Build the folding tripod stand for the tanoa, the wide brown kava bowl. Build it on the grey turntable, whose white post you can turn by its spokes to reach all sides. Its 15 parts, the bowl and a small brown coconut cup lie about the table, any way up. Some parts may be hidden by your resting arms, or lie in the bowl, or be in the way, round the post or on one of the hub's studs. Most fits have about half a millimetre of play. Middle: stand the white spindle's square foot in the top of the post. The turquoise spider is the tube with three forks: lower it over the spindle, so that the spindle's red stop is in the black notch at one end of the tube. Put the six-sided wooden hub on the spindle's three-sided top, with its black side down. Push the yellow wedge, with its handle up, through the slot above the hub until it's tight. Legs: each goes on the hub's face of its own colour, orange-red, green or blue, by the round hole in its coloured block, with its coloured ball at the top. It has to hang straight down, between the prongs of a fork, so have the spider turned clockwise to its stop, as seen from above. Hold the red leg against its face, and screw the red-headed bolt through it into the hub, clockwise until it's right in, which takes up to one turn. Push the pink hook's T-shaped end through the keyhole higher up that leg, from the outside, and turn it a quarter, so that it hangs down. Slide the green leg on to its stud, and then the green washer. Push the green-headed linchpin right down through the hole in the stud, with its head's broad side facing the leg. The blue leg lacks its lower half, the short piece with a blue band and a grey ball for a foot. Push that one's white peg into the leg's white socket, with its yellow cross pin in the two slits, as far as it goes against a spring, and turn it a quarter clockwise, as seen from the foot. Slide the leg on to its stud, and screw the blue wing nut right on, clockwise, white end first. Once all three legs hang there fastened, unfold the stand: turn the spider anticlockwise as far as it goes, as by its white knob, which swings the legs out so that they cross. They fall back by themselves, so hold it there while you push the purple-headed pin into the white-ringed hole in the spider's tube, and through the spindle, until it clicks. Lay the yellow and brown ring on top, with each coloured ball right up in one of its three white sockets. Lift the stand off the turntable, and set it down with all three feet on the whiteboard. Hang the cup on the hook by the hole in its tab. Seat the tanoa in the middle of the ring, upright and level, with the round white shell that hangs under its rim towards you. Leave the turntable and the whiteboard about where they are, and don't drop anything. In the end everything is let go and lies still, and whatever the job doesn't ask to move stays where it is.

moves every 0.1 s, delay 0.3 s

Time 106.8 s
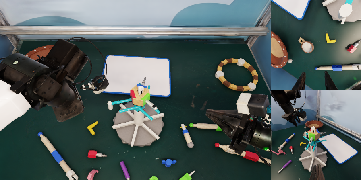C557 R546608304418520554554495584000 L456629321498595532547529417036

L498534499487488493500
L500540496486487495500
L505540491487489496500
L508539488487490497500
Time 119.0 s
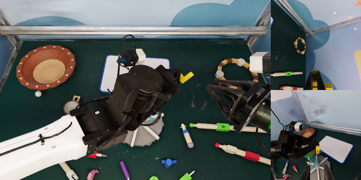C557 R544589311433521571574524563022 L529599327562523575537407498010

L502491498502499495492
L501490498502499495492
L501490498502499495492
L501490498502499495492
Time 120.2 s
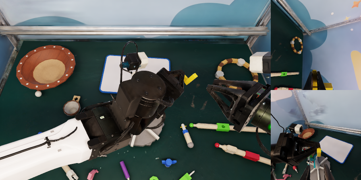C557 R544589311433521571574524563022 L531598326563519575532405498010

L499498499
L499498499
L499498499
L499498500
L499498500
L499498499
R496500508502502500500 L499498499
R493499516503503501500
R494498516503503501500
R495497517503503501500
R494494514503503502500
R493494511503501502500
R493495510503501502500
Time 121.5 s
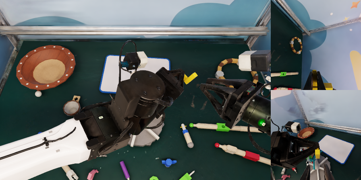C557 R541592315433523571574523563022 L530598326563519575531405497010

R495495509503501502500
R495495508503501502500
R496493507503501502500
R496494506502501502500
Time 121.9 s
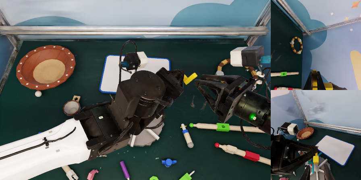C557 R539593318433524571574523563022 L530598326563519575532405497010

R495495506
R496493504503501502500
R498492504503501502500
R501492503503501502500
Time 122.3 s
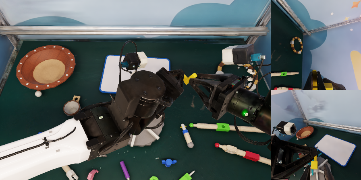C557 R537595320433525570574524562022 L530598326563519575532405498010

R501492503503501502500
R501492502503501502500
R501492502502501502500
R501493502
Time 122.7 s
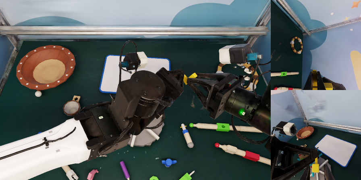C557 R536595320433525570574524563022 L530598326563519575532405498010

R501495501
R501496501
R501496501
R501497500
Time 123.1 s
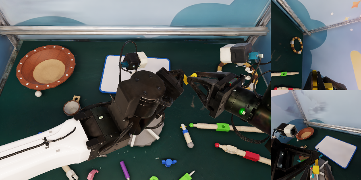C557 R536594321433524570574524563022 L530598326563519575532405498010

R501497500
R500498500
R500497500
R500498500
R500498500
R500498500
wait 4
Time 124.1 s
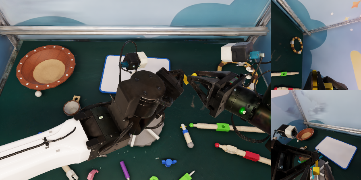C557 R535594321433523571574524563022 L530598326563519575532405498010

hold
R500501499500500500478
R500501499500500500478
R501501500500500500491
R500501500500500500491
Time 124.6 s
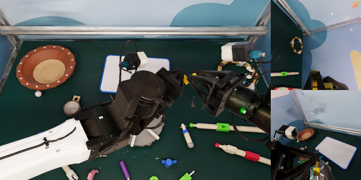C557 R535593321433523571574524563015 L530598326563519575532405498010

R500501500500500500491
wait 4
L500500501500500500515
L500500501500500500515
L500500500500500500512
hold
hold
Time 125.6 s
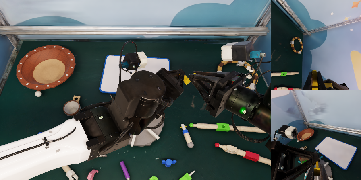C557 R535593321433523571574524563009 L530598326563519575532405498017

hold
L497500497
L494499494
L490499490
L487498487
L487499488
L489501490
L490504492
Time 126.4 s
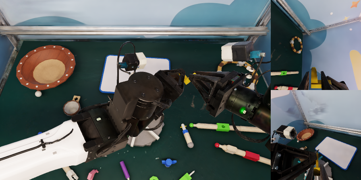C557 R535593321433523571574524563009 L529597324564519575531405497023

L490506493499498502500
L490505493
L490504493
L491504494
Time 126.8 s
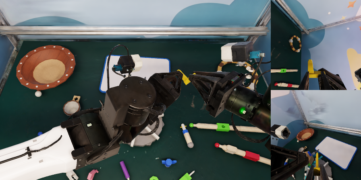C557 R535593321433523571574524563009 L527595321565517574530405496023

L492505497
L494506499
L495507500
L495507500
